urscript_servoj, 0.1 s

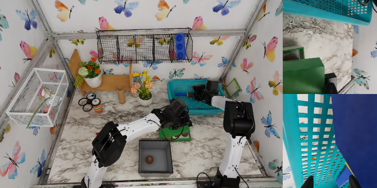R joints -3 124 82 7 -18 76, 582 -305 77, 80 23 -55, -52 -17 -84, 45. L joints -56 117 95 -19 12 -68, 292 -184 155, 26 -72 -65, -1 -67 74, 0. Camera -132 63 886, 65 -1 -76, -2 -100 -1
servoj([-0.0462, 2.1695, 1.4367, 0.1259, -0.3095, 1.3220]) # right
rq_move(130) # right
servoj([-0.9787, 2.0454, 1.6621, -0.3273, 0.2027, -1.1878]) # left
rq_move(255) # left

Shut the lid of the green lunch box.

rq_move(132) # right
servoj([-1.0050, 2.1165, 1.6522, -0.3416, 0.1443, -1.1999]) # left
